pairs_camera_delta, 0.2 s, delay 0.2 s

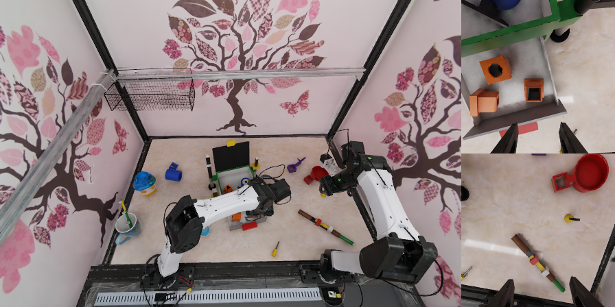R 387 137 773, -4 44 90, 96 -22 15, 61. L 111 233 806, 4 42 90, 100 -3 -3, 42. Camera 888, -1 -64 -77

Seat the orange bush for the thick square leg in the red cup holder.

R: position x=-1 y=+0 z=+0 rotation rx=+0.0 ry=-0.3 rz=+0.3 grip=+1 | L: position x=-4 y=+6 z=+11 rotation rx=+0.4 ry=-1.8 rz=+1.0 grip=-1
